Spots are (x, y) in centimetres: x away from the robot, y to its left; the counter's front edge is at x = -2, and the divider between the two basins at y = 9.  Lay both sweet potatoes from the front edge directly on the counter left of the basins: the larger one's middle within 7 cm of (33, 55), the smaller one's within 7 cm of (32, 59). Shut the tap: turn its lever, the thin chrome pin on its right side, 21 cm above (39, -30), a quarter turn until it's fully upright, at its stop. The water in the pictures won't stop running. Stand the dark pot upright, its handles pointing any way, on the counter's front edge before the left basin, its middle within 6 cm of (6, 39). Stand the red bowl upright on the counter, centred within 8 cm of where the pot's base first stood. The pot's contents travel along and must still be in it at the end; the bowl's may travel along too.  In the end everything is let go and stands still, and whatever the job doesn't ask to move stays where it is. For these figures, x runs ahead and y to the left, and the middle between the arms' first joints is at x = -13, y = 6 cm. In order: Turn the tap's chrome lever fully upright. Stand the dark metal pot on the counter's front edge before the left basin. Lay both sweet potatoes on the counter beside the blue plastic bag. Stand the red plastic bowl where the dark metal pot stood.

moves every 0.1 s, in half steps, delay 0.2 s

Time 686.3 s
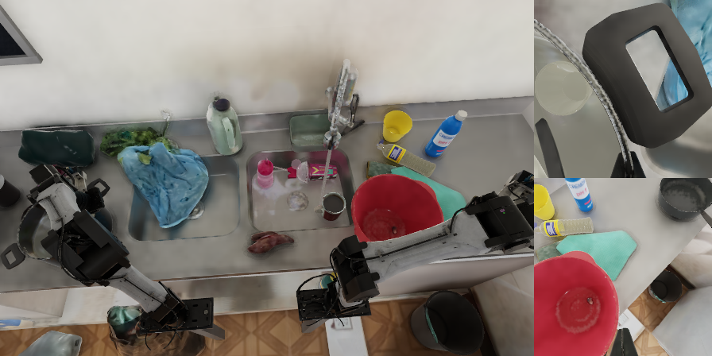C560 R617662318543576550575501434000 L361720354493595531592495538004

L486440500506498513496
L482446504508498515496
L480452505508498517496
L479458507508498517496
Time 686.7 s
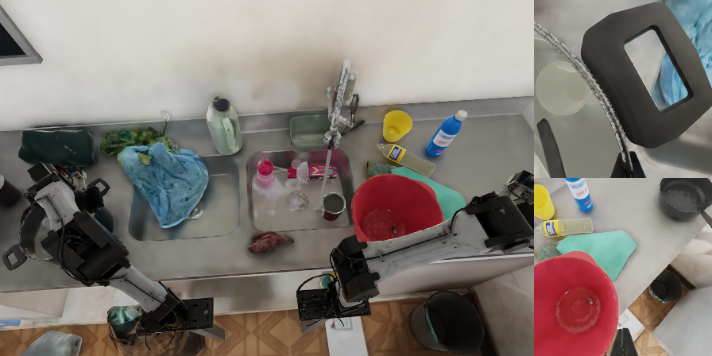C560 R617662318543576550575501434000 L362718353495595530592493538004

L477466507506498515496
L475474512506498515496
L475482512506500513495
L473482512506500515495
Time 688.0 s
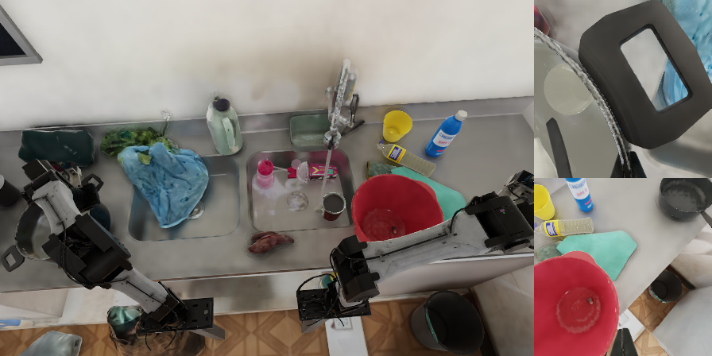C560 R617662318543576550575501434000 L360712354489594533592497539005

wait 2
L530502498500496500495
L560502496498490500495
L585504490498484500495
L605514487495480497495
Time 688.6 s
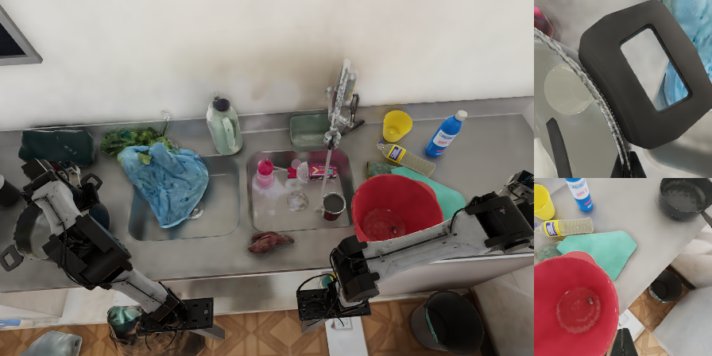C560 R617662318543576550575501434000 L361711354486593534591499541005

L609526487495478493495
L599538486493476491495
L590542481489472493495
L584542478488470498495
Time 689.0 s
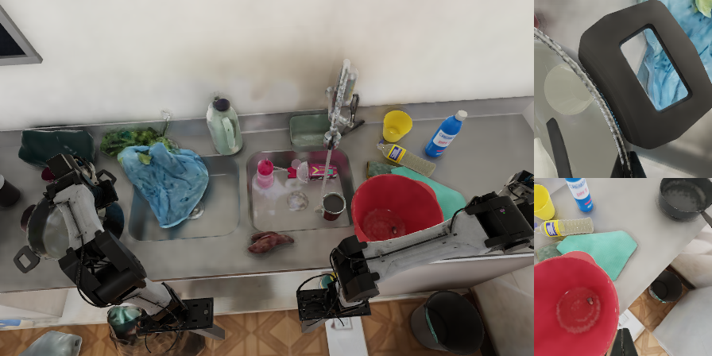C560 R617662318543576550575501434000 L376707354484592536590499544005

L579540473486468500495
L576540469484468502495
L576544465482466501495
L573552462478466501495
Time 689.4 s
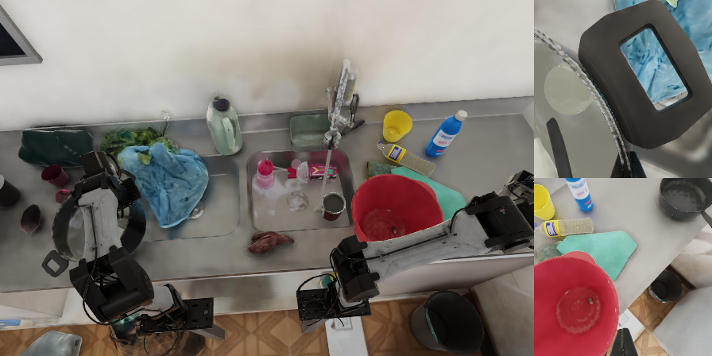C560 R617662318543576550575501434000 L392706355483591537586495551005

L575558455474464502495
L573564447470464502495
L568568440468464504495
L539570434464470505495
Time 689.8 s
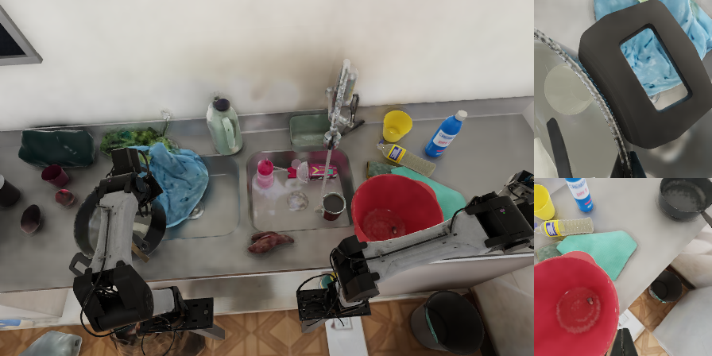C560 R617662318543576550575501434000 L409704357481589541580490559005

L518586427461472509495
L504600425457474512495
L499606423454478517495
L494606426456484514495
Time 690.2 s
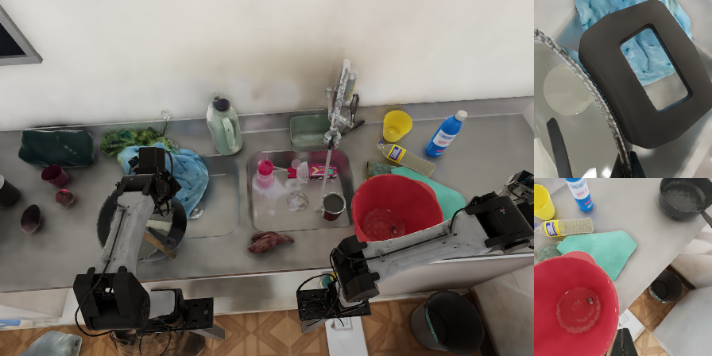C560 R617662318543576550575501434000 L418705358482589542575485565005

L489602433458488514495
L483600434458490516495
L480596432456492516495
L482596430454494517495
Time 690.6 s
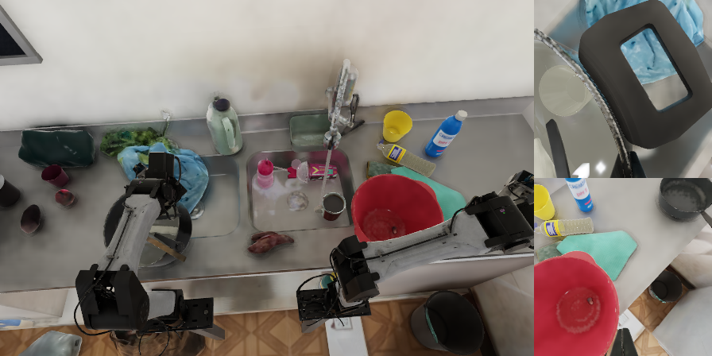C560 R617662318543576550575501434000 L420709357480589541571485569005

L484600430453494513495
L486606429453496513495
L488608429453496511495
L490604427453496509495
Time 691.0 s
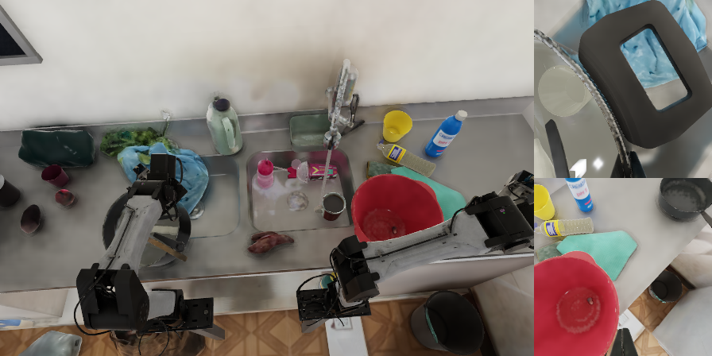C560 R617662318543576550575501434000 L419710357477588541570486570005

L492602426450496507495
L494600426450496507496
L494600426450496507496
L494598426450496507496
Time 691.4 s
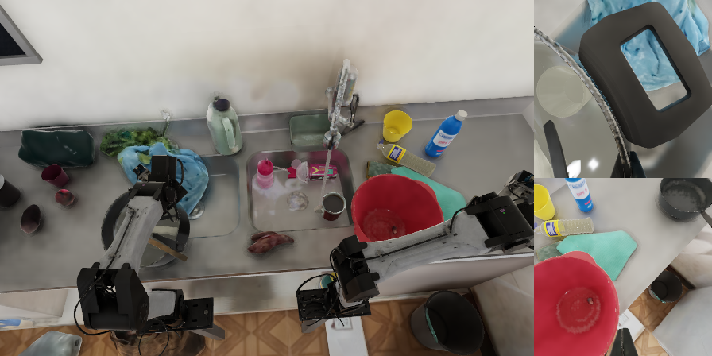C560 R617662318543576550575501434000 L419711358475587542570486570005

L494598426450496507496
L494594428452496505496
L494584430456496502496
L499566436461496497496
L502546443469496496496
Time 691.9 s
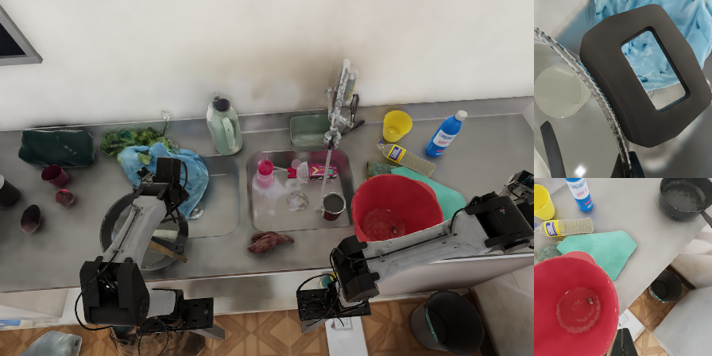C560 R617662318543576550575501434000 L418717356472588537571493570005

L502526455477498495496
L503512463483498496496
L504508471487498496496
L504508471487498496496
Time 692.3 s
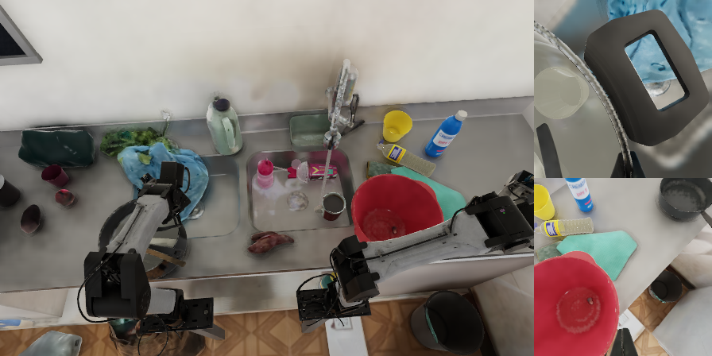C560 R617662318543576550575501434000 L418722353471591529571500571004

L502508471487498496496
L502508473487498496496
L502508473487498496496
L503506475489498495496
L502504484492498497496
L503502492
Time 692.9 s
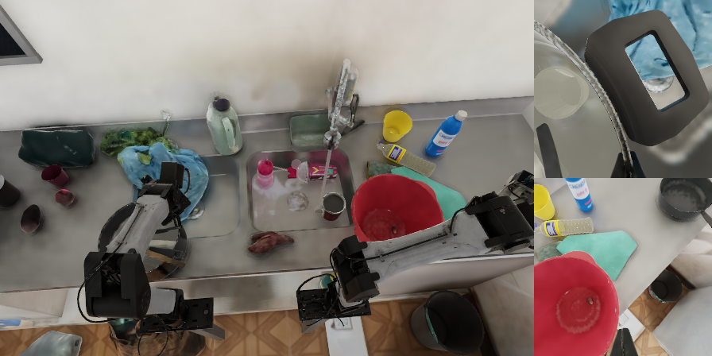C560 R617662318543576550575501434000 L418723350471592525570502571004

hold
hold
L503498506
L503498508
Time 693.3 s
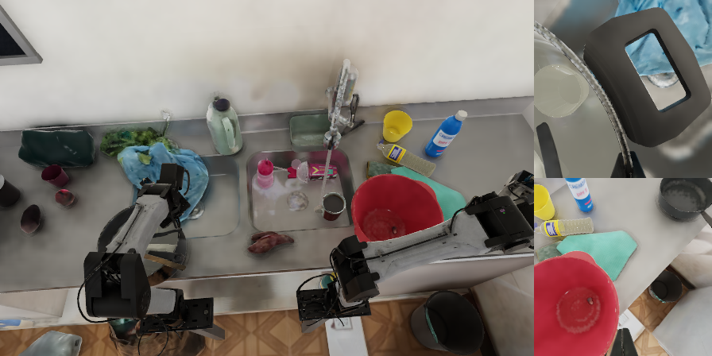C560 R617662318543576550575501434000 L418723348471593522569504572004

L503498508
L503498508
L503498508
L503498508
L503498508
L503498508502502500540
L503498508502502500540
L503500510504502499528
L502504514508502499500
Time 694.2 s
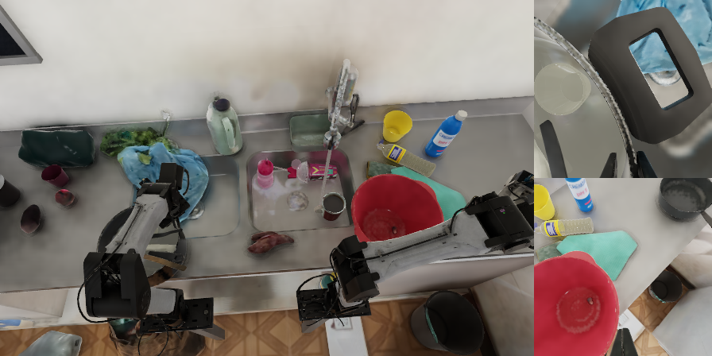C560 R617662318543576550575501434000 L418722347472594520569505572042

L502504514508502499500
L504506512506502499500
L503506508
L503506504
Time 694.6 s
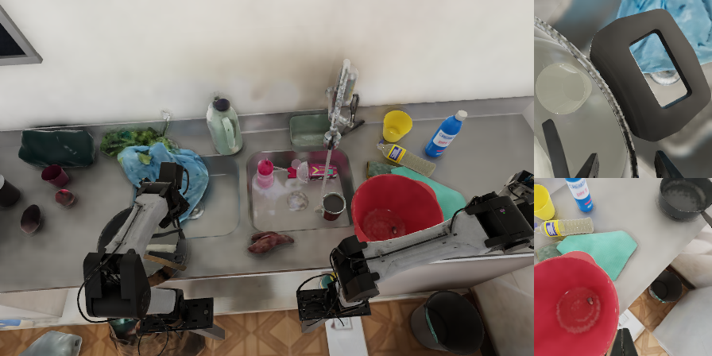C560 R617662318543576550575501434000 L418722348472593522569504572045

L509462495
L516416488
L520372485508500501500
L524352481516500502500
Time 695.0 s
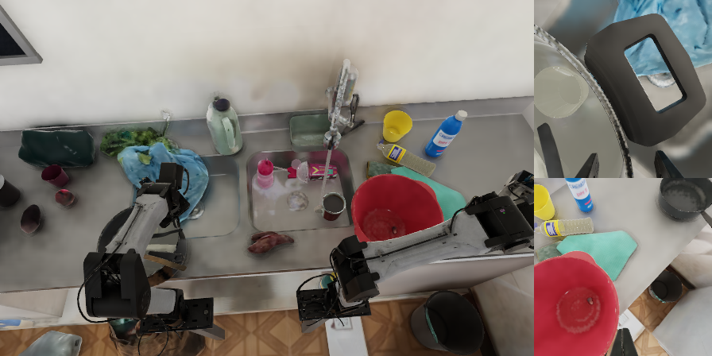C560 R617662318543576550575501434000 L418720348472593522570505572045

L533386465514510502500
L541424458508522503500
L549470459499534504507
L552492469497544505507
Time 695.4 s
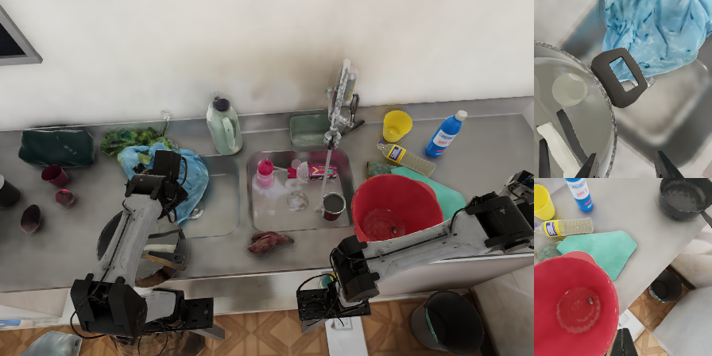C560 R617662318543576550575501434000 L424700347474590535574496567045

L553510474495550505508
L555522476492554503500
L560524484494556503506
L565522487496558501500
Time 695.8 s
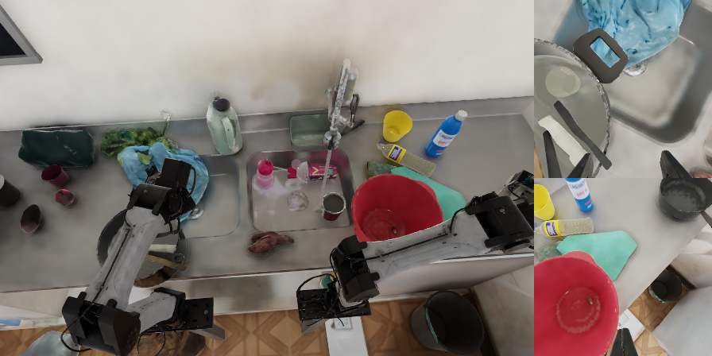C560 R617662318543576550575501434000 L431700342480590538587499548055

L567520489498558500505
L567520489498558498500
L567518491498558498506
L567520489498558498500
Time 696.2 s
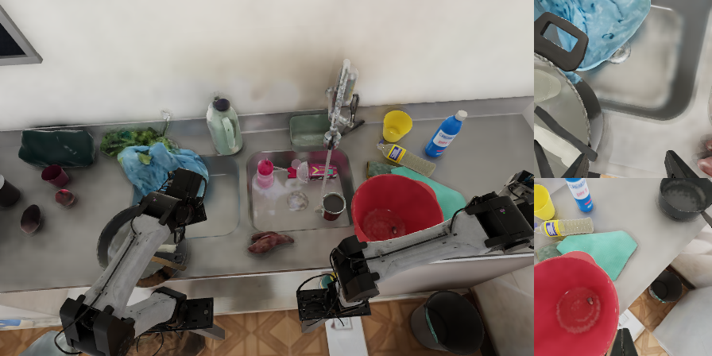C560 R617662318543576550575501434000 L440705340489591539598502522062

L567520489498560498506
L569520488498560498500
L569518488497560496506
L571518488497560496500
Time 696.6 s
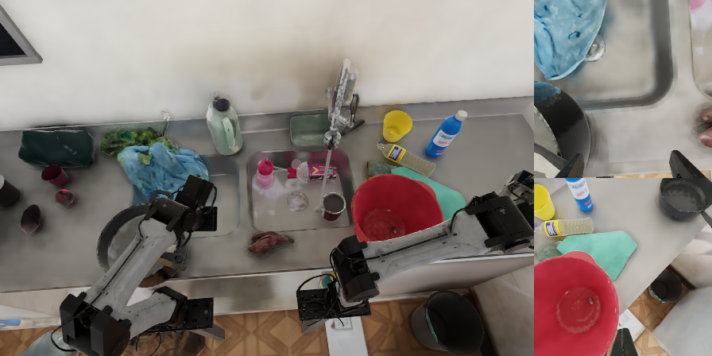C560 R617662318543576550575501434000 L449709337499593538600504493069

L571522486497560496506
L571526486496560499500
L571528486496560499505
L573526486494560499500
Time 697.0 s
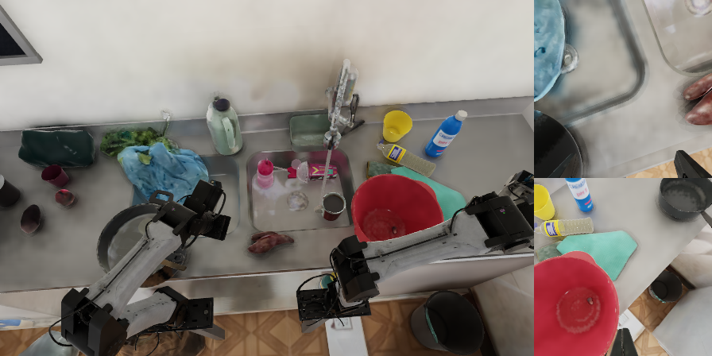C560 R617662318543576550575501434000 L457712335509593535594504465076

L572526484494560497506
L572526484494560497500
L570524482495560497506
L572526480495560497500
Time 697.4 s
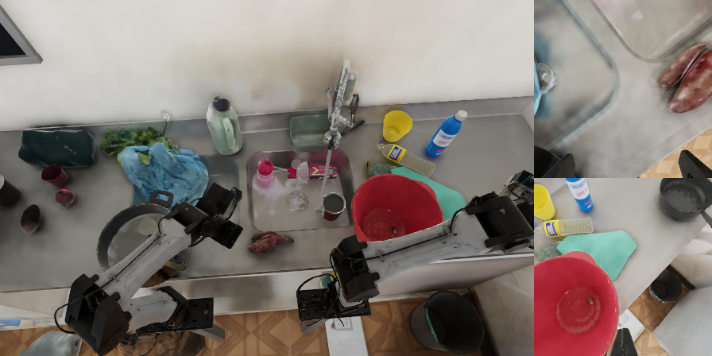C560 R617662318543576550575501434000 L466717333516595528580504440083

L554516484495544497500
L550516485495542495500
L547512487495538495500
L551512487495538495500
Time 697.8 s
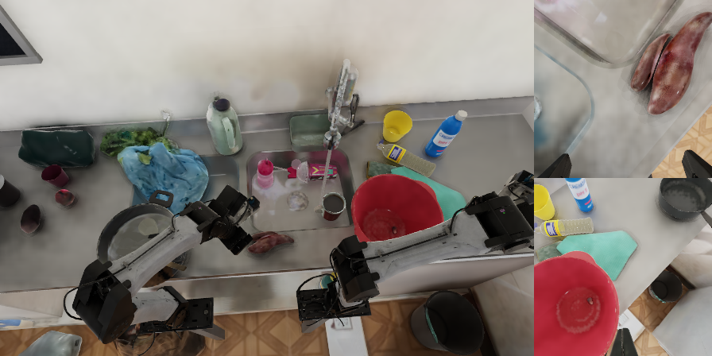C560 R617662318543576550575501434000 L473721331521595521564503423087

L543506490497530494500
L539500493497526494507
L538496495499522492507
L540496494497522492500
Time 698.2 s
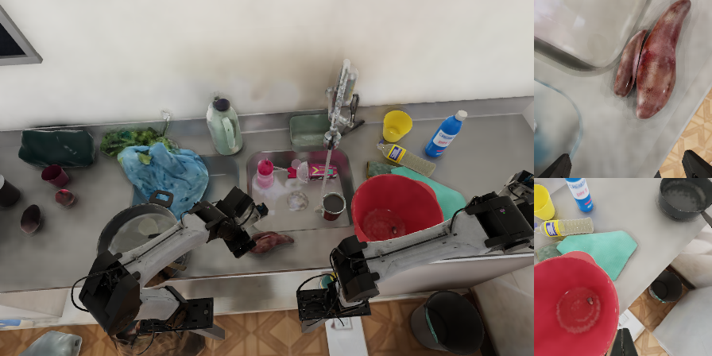C560 R617662318543576550575501434000 L477724329522596516552502415090

L540496494497522492500
L542496494497522492500
L542494494497522492500
L536492495499518492500
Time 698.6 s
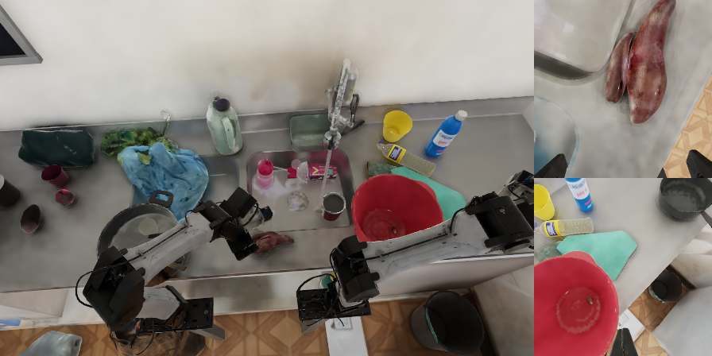C560 R617662318543576550575501434000 L479725328523596513545502411093

L530490498499512492500
L526490498499508492500
L524490499499506492500
L524490499497506492500
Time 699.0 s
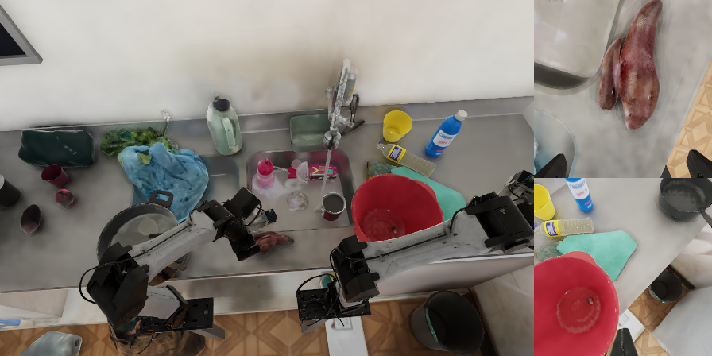C560 R617662318543576550575501434000 L481726328524596512539502408093

L522490499497506492500
L518490498497504492500
L512494496
L506498497
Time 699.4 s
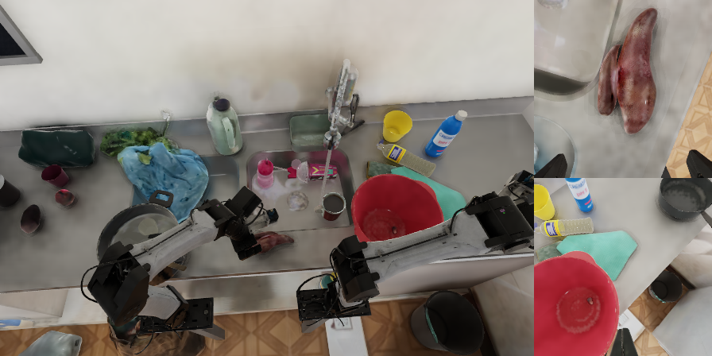C560 R617662318543576550575501434000 L483725328526596511537500407093

hold
hold
hold
hold
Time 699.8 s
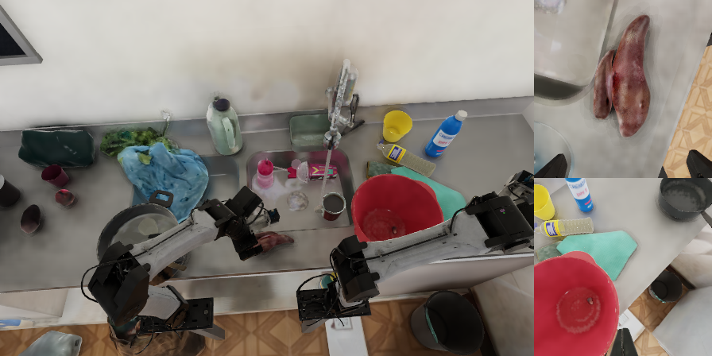C560 R617662318543576550575501434000 L484724328528596510537499407093

L522516513500508502500
L544532524500516502500
L557544530502522500500
L549560521502518498500
L538566515504510497500
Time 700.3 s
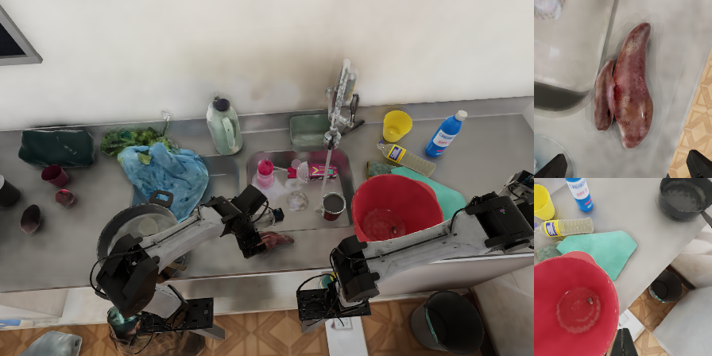C560 R617662318543576550575501434000 L488728330527596508533498406093

L534574511504506497500
L523572505
L514564502
L508542501
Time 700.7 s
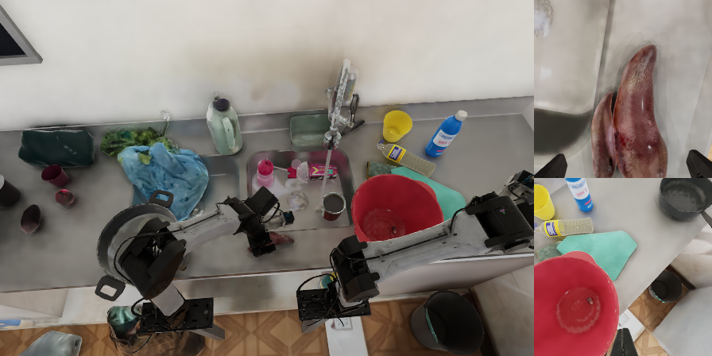C560 R617662318543576550575501434000 L495739333528596506526499404093

L504530499
L497524496
L493524493
L488522489497498505494
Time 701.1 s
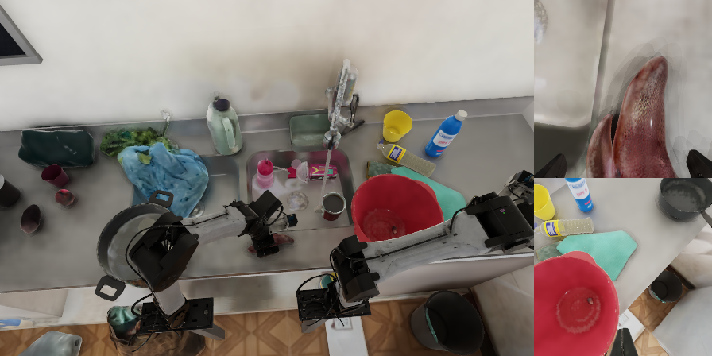C560 R617662318543576550575501434000 L497743334530595508525500403093

L486520488497498505494
L486520488497496505488
L484520486497498505488
L488514489497498505488
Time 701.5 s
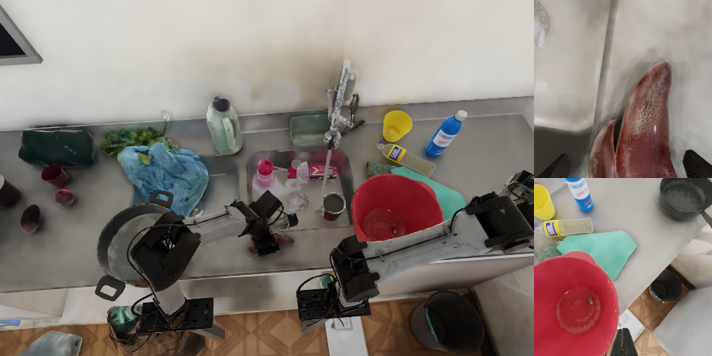C560 R617662318543576550575501434000 L498743334530595508525500403086

L493508495498498502488
L498504500498498502488
L496502501500498502488
L496502501500498502488
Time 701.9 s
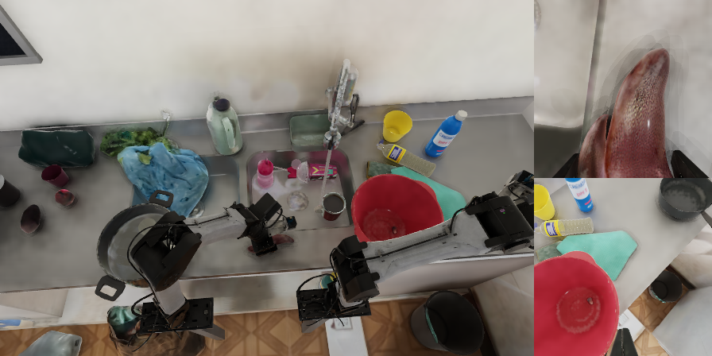C560 R617662318543576550575501434000 L497745333529595507526499403069

L496502501500498502494
L496502501500498502494
L496502501500498502494
L496502501500498502504
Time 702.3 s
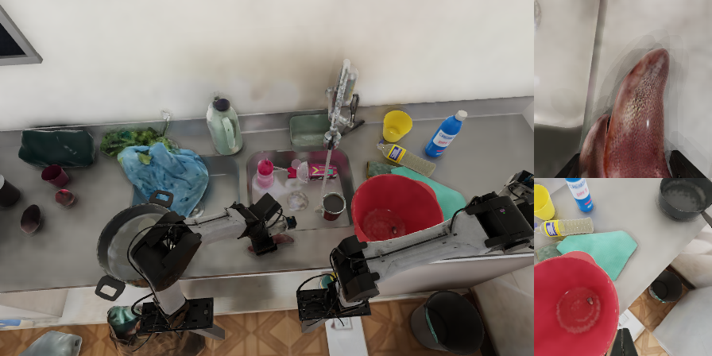C560 R617662318543576550575501434000 L497745333529595507526499403067

L497458506
L496414513
L499374520
L506342527505502493500
L503372520505502493500
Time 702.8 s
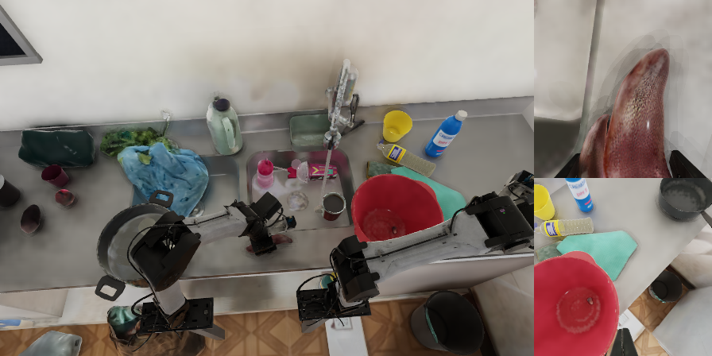C560 R617662318543576550575501434000 L496740333525597505527498404067

L491422505
L485466492
L489476493
L496474503501504496500
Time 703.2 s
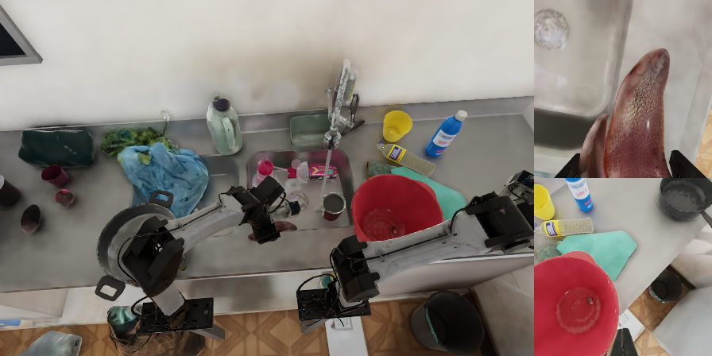C560 R617662318543576550575501434000 L497727336527596507528499404067

L501472506503504494500
L505472507505504491500
L509472509505502491500
L511476507505502491500
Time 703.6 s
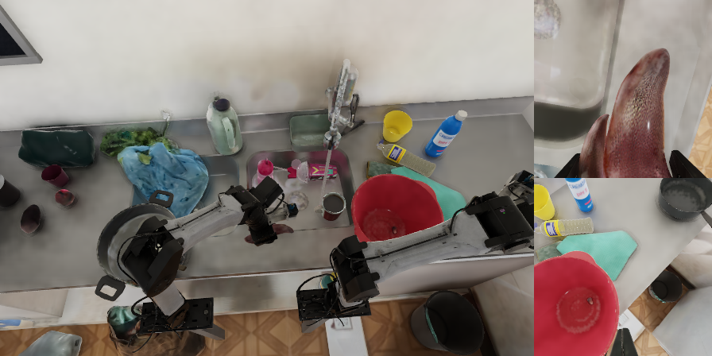C560 R617662318543576550575501434000 L495727335525597505527498404067

L508488503
L504498499
hold
hold
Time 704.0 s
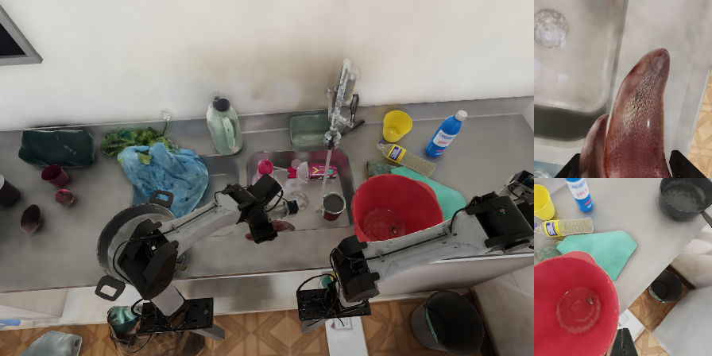C560 R617662318543576550575501434000 L496724336528596507526499403067

hold
hold
hold
hold
L498504500
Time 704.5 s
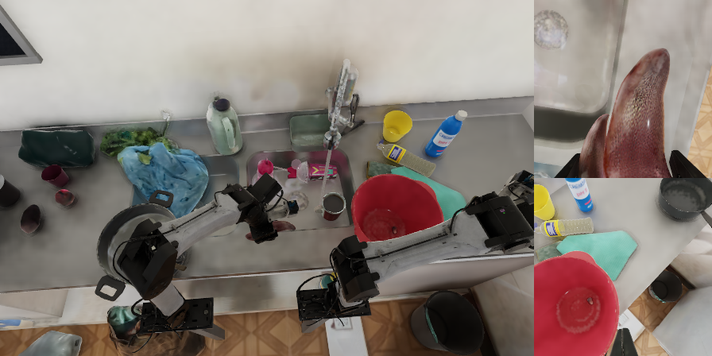C560 R617662318543576550575501434000 L497724336529595507526499403067

L498504498
L498504498
L476480530498486502500
L456456561498474502500
L444442576498468502500
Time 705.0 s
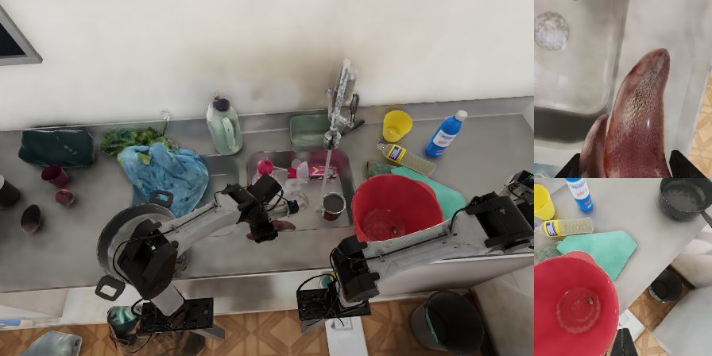C560 R617662318543576550575501434000 L496724336529595507527499404067

L445440572500468502500
L447458554495472505500
L439472541491472507500
L433476542491468507500
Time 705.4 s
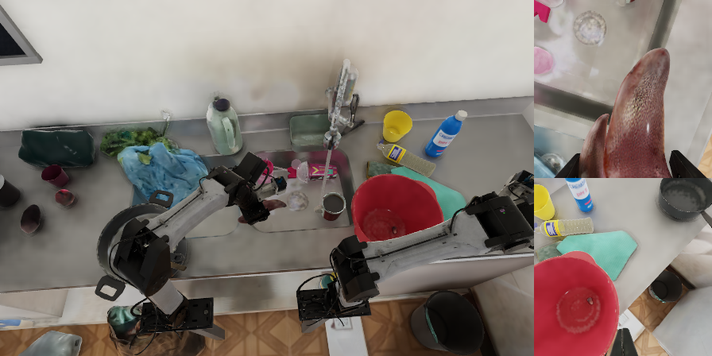C560 R617662318543576550575501434000 L488713350530594515543501410067

L429482542491468507500
L425488539493468505500
L420492535493468505500
L418494532493468505500
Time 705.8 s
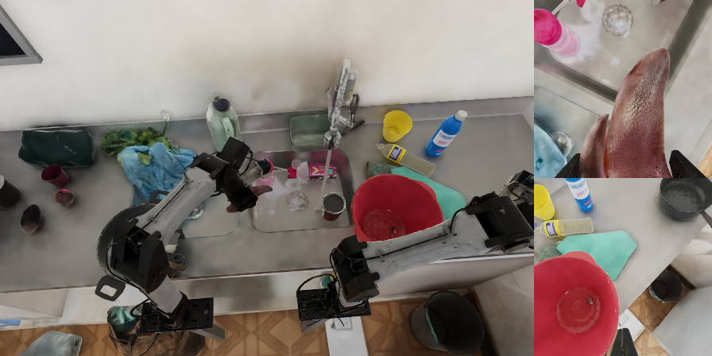C560 R617662318543576550575501434000 L479708357528594518555500417067

L417494528495468505500
L417494526497468505500
L414496522499470504500
L412498520499470504500
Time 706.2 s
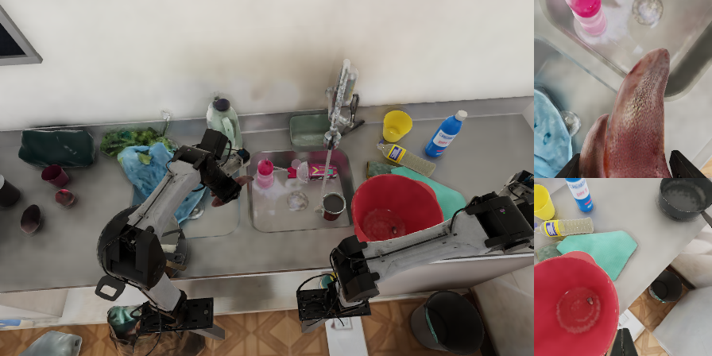C560 R617662318543576550575501434000 L465707362524595520569498427067

L409498517499470504500
L411498512499470504500
L411500510499470504500
L411500510499470504500
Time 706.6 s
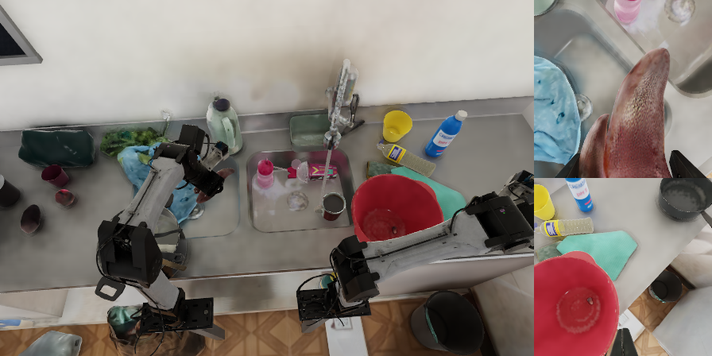C560 R617662318543576550575501434000 L451707367520595523580498439067

L411502510499470504500
L409502511499470504500
L409504513499470504500
L411504516499470504500
